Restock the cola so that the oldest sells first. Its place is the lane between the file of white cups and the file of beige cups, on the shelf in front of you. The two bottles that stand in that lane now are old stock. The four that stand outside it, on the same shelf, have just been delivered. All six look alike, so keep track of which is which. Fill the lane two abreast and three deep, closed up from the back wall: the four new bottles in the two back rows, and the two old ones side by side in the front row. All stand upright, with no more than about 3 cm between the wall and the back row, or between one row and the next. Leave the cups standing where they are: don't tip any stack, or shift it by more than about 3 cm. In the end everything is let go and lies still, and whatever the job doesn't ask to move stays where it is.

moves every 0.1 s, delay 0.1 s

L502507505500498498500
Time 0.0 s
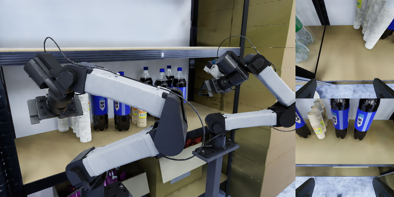C515 R567555474454554570582497556092 L426556401454555570583500555092

L504515510501495496500
L505514519503494498500
L503510522505491501500
L503509528506490502500
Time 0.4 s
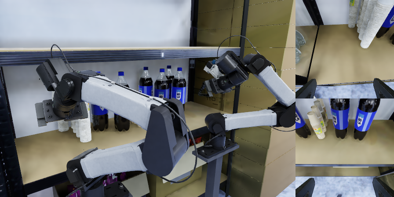C515 R567555474454554570582497556092 L431560409459553574587500549092

L502512530506489503500
L506512535507488505500
L511512539508488507500
L519513542509489508500
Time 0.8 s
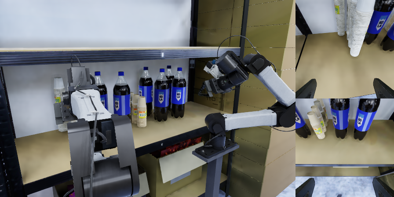C515 R567555474454554570582497556092 L439564426461544581590501543092

L522513543509488510500
L526508544510489509500
L529504545511490509500
L532502545511491509500
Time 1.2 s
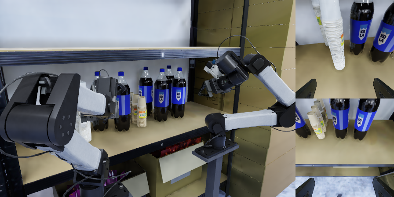C515 R567555474454554570582497556092 L453567446458530586590503544092

L535502546511492510500
L538503547511492510500
L542500550512493511500
L539502546511494510500
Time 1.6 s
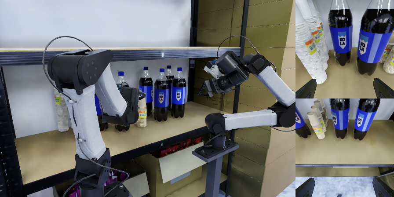C515 R567555474454554570582497556092 L468571463454514588589503546092

L536503541510494509500
L525497530509495505500
L518493522508497502500
L508490512506498501500
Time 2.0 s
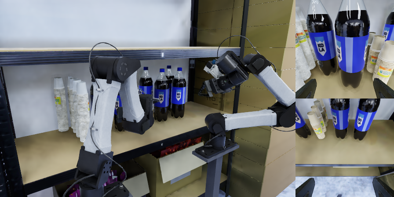C515 R567555474454554570582497556092 L477574475451502587587503549092

L505491508504499500500
L504493505
L504492505
L504492505
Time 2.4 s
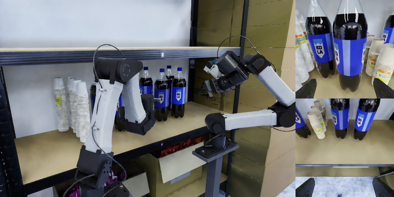C515 R567555474454554570582497556092 L477574475451501587587503549092

L504492505
L503494503
L502497502
hold
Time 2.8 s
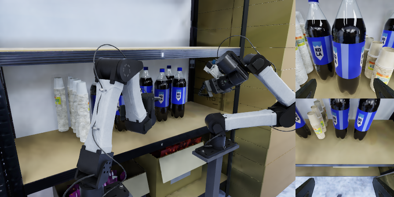C515 R567555474454554570582497556092 L478572476450499587587502550092

hold
hold
hold
L493501515
L485501529
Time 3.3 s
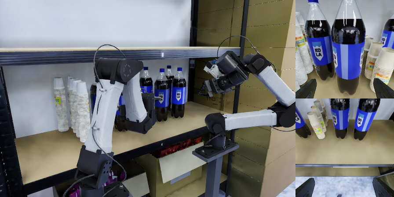C515 R567555474454554570582497556092 L478571477450499587587501550092

L480502541
L478503545
L484503544499504500500
L487502542499505500500
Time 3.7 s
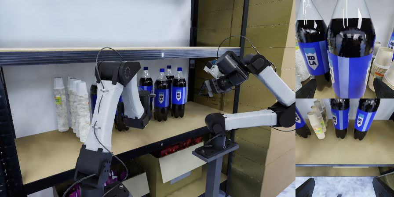C515 R567555474454554570582497556092 L471572491447498585585501553092

L491501532499504500500
L493500522
L497501512
L497502507
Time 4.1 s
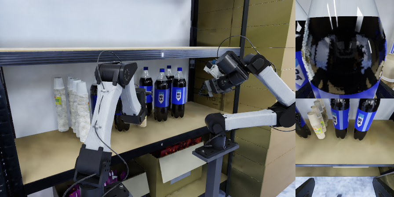C515 R567555474454554570582497556092 L468571498449498586586501551092

L497504504
L497504503
L496504503
L496504503
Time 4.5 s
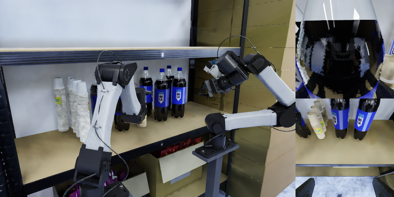C515 R567555474454554570582497556092 L469571499450499586586502550092

L497503502
L499502502
hold
hold
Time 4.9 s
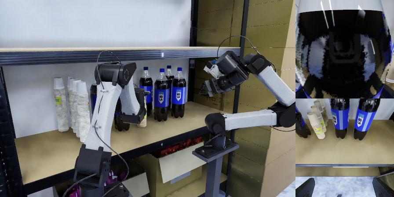C515 R567555474454554570582497556092 L468572499450499587587502550092

hold
hold
L499500500500499500463
L499500500500499500463
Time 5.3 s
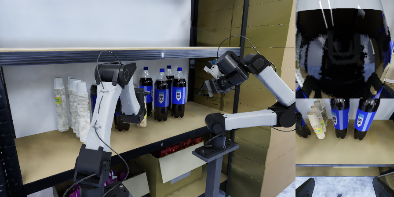C515 R567555474454554570582497556092 L467572499449499586586502551076

R486506502501500498500 L500450498514500496480
R471513504503499496500 L500401496527500492480
R452518507505498495500 L496404489523500493480
R443520508507497495500 L493407483520500494490
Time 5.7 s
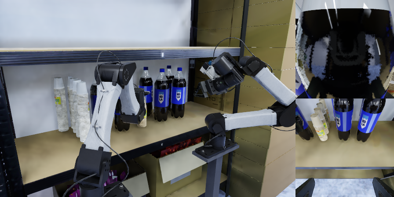C515 R557557474451552570582499557092 L467572499450500586586502550076

R438521510508497495500 L487404468521502494490
R437521511509496496500 L480405453523503493490
R439523511509496495500 L473417440522504494490
R441525509509495495500 L470428434521504495490
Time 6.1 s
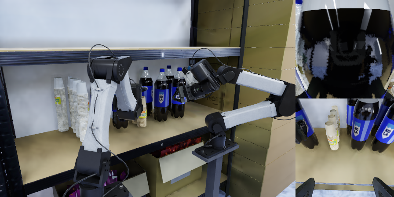C515 R532561477447544572580499560092 L464564490454500589589501546076

R443525507508495495500 L469439433520504496490
R446525507508495495500 L470446434520505497490
R447524507508495496500 L471449438520507498490
R448525506508495497500 L472451440520508499490
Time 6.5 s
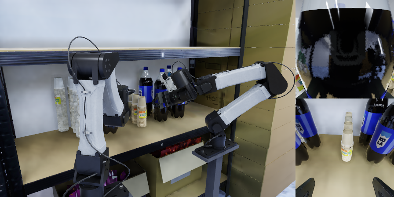C515 R510567479442535573577498563092 L452564468456501590590501544076

R443517507508495499500 L471451445520509501490
R437508507509495502500 L471451449520510503490
R432509508510494503500 L465444464520511506490
R428509508511493504500 L462440477520512509490
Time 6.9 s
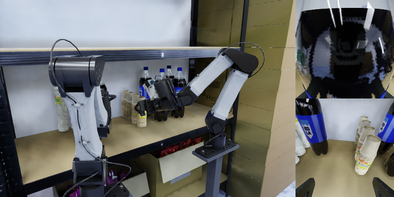C515 R488572481437525573575497566092 L437565451457500590590501543076

R428516508512493504500 L457438493519512511490
R427520507513493504500 L456438502517513513490
R433517505512494505500 L455443514516512513490
R439514504511494506500 L454445522515511514490
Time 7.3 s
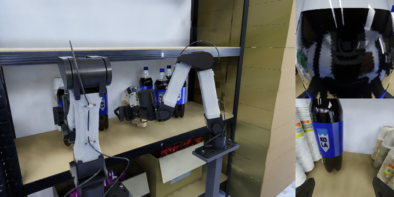C515 R465579483431510571571496570092 L415566448458501591591499542076

R456504502508495507500 L464449522516509515490
R470499501506497506500 L472455518516506515490
R484495500504498504500 L488463510515503514490
R490495500502498503500 L496469504513501512490
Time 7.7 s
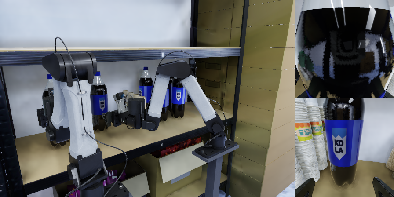C515 R454581483429501570570497571092 L403570452461499592592499539075

R493497499 L501471501511501510490
R494497500 L502473499508500507490
R494497500 L503489498503500503490
R494497500 L504506497498500499490
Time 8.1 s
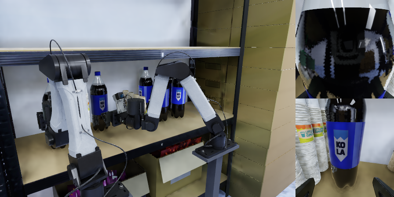C515 R454581483428500570570498572092 L403571453462499593593500538075

R495498500 L504505497
R497499500 L503503497
L503503497
L503503496
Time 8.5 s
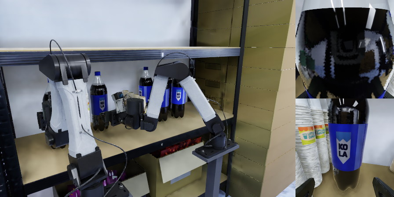C515 R452580483427499569569498573092 L403572453463499593593500537075

L502503496
L502503496
L502503496
L502503496
L502503496
L503503497
L503503497
L502503498
L501503499
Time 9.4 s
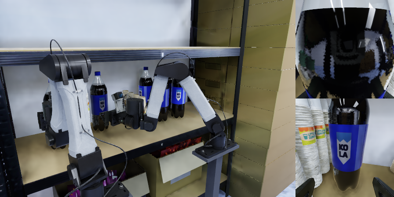C515 R452580483427499569569498573092 L404572452463499593593501537075

L501502499
L501503499
R491504510501500499500 L496493506502500501518
R482508519 L491483512505501504518
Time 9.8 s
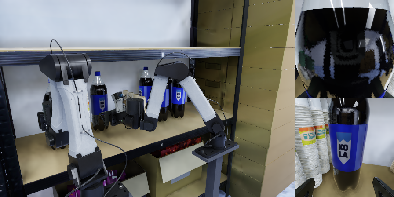C515 R452580483428499569569498572092 L404572452463499593593500537078

R475512528502499499500 L495482507505501504513
R472514530502498500500 L499481502505501505500
R471511528502497500500 L504478491505502506500
R471508525502497500500 L509476479505502507500
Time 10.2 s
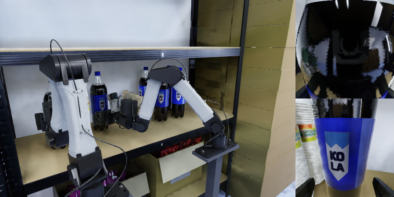C515 R443584495429496570570498571092 L404573451463500593593497537091

R477503518 L514467468503502508500
R483501512500499499500 L518463463501503508500
R491501505 L519465464499503507500
R495501501 L518471467497503507500
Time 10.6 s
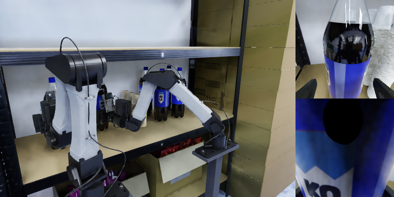C515 R437584500428495570570498572092 L410568438461504592592495539091

R498504499 L512483476497503505500
R499504499 L506487483499502506500
R499504499 L502491493499502505500
R499504499 L502490499500503506500
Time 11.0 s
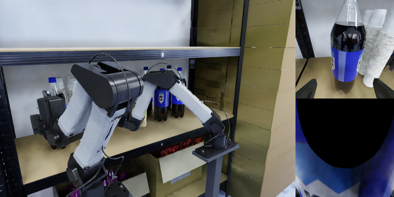C515 R436584500428495570570498572092 L413568430461511591591493540091

R499503499 L500486503501503508500
R499502499 L500486503502502508500
L499486503502502508500
L499486503502502508500
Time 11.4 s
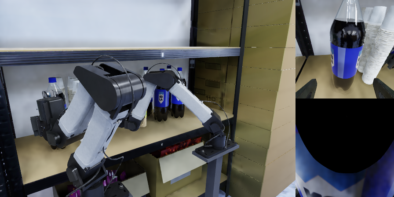C515 R436584500428496569569497572092 L413568430461510592592494539091

L499488503501502506500
L498490502501501505500
L497490502501500504500
L497491502
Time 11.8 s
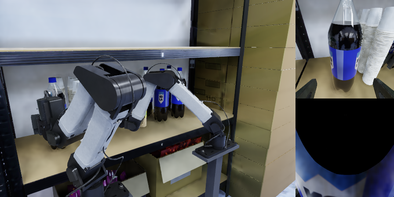C515 R436584500428496569569497572092 L414567430463509592593498538091

L497491502
L497493501
L498496501
hold
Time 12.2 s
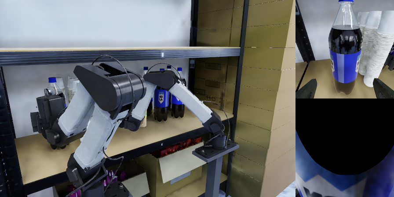C515 R436584500428496569569497572092 L413565430462507592593499538091

hold
hold
hold
R500500500500500500463
R500500500500500500463
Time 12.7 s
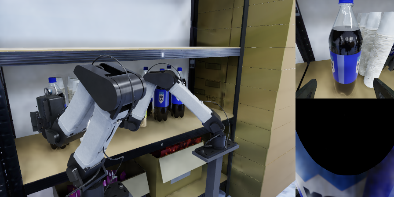C515 R436584500428496570570497572078 L413565430462507592593499538091

R500500500500499500478
R500500500500499500478
R500500499500499500479
R501443497504499514490 L496487494500496502500
R502386496508498528490 L491473488500491505500
R505388489507498525490 L491469477498485505500
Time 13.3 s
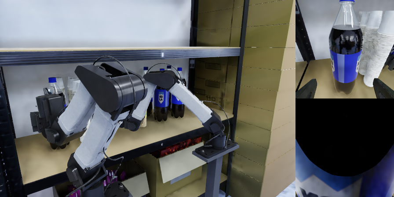C515 R436584500428496570570497572077 L413563429461509591592499540091

R507391483506498522490 L492474468496480503500
R518391473505499523490 L495483460493477500500
R527391463505501525490 L495485456492476498500
R533398452504502525490 L496486454492475497500
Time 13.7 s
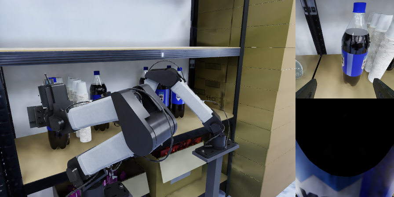C515 R439582494426498567567496574077 L413559419445519581583499556091

R538407447502504525490 L497487453492475496500
R534417446501506523490 L498488454493476495500
R529424447500507521490 L498490454494476494500
R511435448499507519490 L498491456495477494500
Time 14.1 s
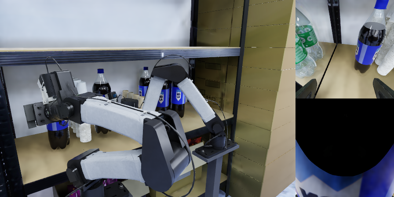C515 R446579474425496566566497575077 L415555405430532564568500574091

R497442448498506518490 L498492458496478494500
R483440452498505519490 L498498462496479493500
R472439456497505519490 L498504465496481492500
R464446465497504517490 L499508474496486493500
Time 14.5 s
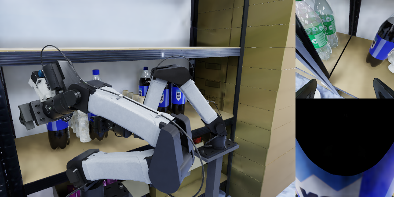C515 R441576455425494566566499575077 L416555393422542546551500586091

R462450472497504516490 L500510483497491495500
R466453483497503516490 L501508492498496496500
R472454490496503517490 L501506494499497497500
R485454496496503518490 L501504496500497498500
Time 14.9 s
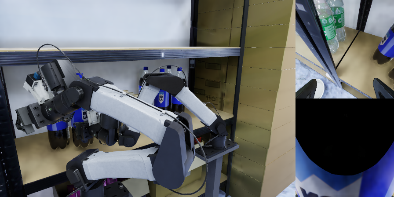C515 R429580446425494566566497575077 L416556389421546540545500589091

R493453498496502518490 L501504497
R499460501497502514490 L501504497
R501465503498503511490 L501504498
R503483507499504505490 L501503498
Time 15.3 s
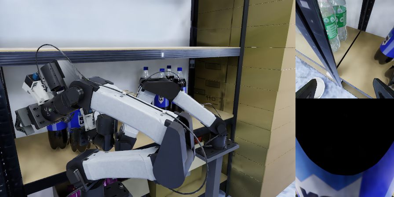C515 R427584446425495566566497575077 L416557388420547539544500590091

R506503510500505499490 L501502499
R506502509500505500490
R505500507500504500490
R505500507500504500490
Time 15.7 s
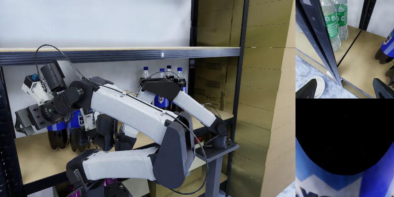C515 R427584446425495566566497575077 L416557388420547538543499590091

R505500507500504500490
R505500507500504500490
R505500507500504500490
R505500506500504500490
R505500506500504500490
R505500506500504500490
R505501506501504500490
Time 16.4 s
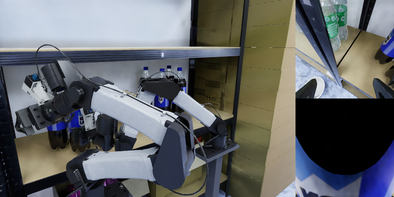C515 R428584447425495566567498575077 L416557388420547538543499590091

R504500505501503499490
R503501504
R502501503
R502500503
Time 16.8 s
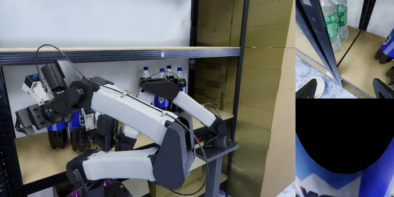C515 R428584447426494568568499574077 L416557388420547538543499590091

R495499493501496500516
R488497484500491502516
R491487478500491503512
R493477471499489505500
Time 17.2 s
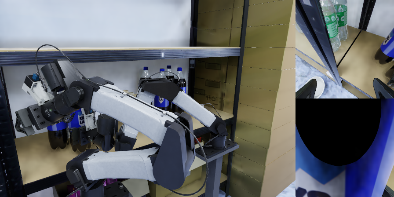C515 R428584448427494568569496573091 L416557388420547538543499590091

R505476465499491505500
R516475457498492505500
R531471451495493506500
R540467450492493506500
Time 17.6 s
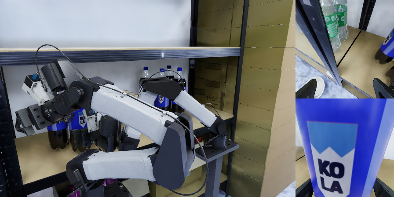C515 R434584441426496568568493573091 L416557388420547538543499590091

R544465465491492506500
R545467479490490506500
R547475505489488505500
R548481523489487504500
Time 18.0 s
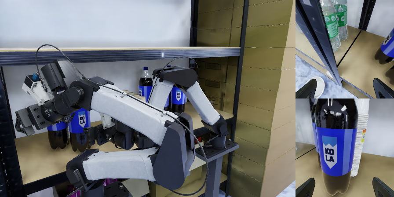C515 R453578438425500567566493574091 L416557388420547538543499590091

R544485531490484504500
R539488535490482503500
R535492533491479502500
R532493530492478503500
